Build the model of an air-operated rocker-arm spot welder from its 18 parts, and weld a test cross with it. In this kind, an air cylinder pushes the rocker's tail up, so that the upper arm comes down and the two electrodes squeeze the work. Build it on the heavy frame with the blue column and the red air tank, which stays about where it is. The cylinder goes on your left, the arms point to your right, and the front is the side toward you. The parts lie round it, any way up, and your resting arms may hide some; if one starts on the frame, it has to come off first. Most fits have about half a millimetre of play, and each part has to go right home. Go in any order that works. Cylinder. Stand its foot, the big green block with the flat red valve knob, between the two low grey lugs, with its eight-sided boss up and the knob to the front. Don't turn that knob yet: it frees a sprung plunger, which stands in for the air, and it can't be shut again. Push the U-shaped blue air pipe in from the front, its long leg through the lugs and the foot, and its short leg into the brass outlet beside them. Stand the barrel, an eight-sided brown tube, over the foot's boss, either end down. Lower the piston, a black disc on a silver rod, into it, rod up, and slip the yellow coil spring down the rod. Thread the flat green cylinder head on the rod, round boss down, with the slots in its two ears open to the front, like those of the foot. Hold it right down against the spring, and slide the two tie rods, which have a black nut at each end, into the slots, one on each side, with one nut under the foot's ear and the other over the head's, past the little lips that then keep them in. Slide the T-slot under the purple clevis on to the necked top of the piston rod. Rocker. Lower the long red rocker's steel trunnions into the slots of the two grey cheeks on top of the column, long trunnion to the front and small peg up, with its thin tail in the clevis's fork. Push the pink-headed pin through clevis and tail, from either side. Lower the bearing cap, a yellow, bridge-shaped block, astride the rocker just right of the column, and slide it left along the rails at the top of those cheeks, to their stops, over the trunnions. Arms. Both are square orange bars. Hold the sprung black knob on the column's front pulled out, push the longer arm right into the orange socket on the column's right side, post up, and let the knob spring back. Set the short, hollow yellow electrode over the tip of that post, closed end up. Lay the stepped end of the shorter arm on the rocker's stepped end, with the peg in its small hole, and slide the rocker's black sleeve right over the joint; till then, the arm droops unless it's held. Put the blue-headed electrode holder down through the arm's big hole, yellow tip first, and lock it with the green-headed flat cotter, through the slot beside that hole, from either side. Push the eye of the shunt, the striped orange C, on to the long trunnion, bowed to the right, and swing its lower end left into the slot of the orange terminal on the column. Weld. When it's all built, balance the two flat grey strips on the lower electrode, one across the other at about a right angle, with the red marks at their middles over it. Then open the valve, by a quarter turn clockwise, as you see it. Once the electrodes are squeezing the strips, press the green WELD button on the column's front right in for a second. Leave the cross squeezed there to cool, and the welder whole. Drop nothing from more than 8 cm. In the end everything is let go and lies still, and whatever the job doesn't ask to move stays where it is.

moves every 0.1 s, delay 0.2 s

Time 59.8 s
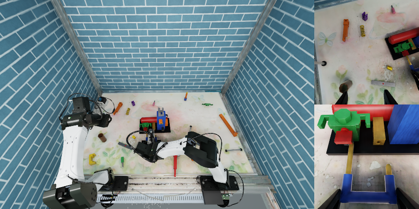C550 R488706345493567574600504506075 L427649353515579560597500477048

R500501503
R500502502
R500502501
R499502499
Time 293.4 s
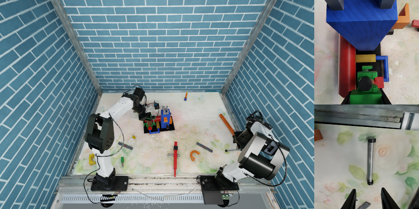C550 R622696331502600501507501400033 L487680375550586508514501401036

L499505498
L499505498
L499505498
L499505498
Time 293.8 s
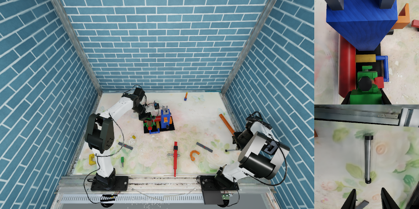C550 R621696330500600500507500400033 L487680375550586508514501401036

R501499501 L499505498
L499505498
L499505498
L499505498
L499505498
L499505498
L499505498
L499505498
L499505498
L499505498
R502507501 L499505498
R502516501 L499505498
R502524500 L499505498
R501529499500499500500 L499505498
R501522499 L499505498
R502519501 L499505498
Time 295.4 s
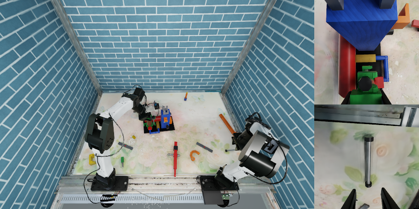C550 R621701330499600499506499400033 L487680375550586508514501401036

R502517502 L499505498
R501518501 L499505498
R500514500 L499505498
R500512500 L499505498
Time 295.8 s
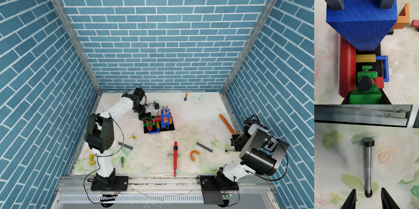C550 R622705330500600500506500400033 L487680375550586508514501401036

R499512499 L499504498
R498515498 L499505498
R498513498 L499505498
R498512498 L499505498
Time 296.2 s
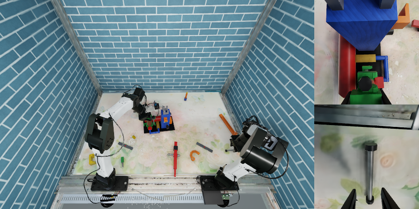C550 R622708330500600500506500400033 L487680375550586508514501401036

R498511499 L498505498
R498510498 L498505498
R497508498 L499505498
R497506498 L499505498
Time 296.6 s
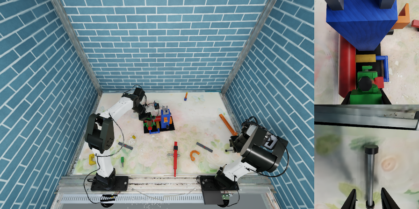C550 R622709331501600500506500400033 L487680375550586508514501401036

R497506497 L499505498
R497506497 L499505498
R497506497 L498505498
R497505497 L499505498
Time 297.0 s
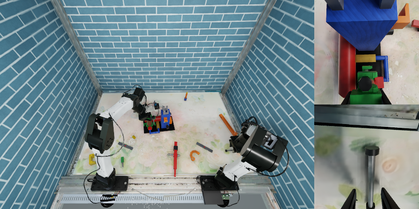C550 R622710331501600501506501400033 L487680375550586508514501401036

R498503499 L499505498
L499505498
L499505498
L499505498
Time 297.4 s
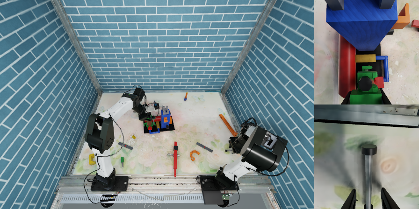C550 R622711330500600500506500400033 L487680375550586508514501401036

R500500500500499500467 L499505498
R500500499500500500467 L499505498
R500500499500500500488 L499505498
R500500500500500500494 L499505498
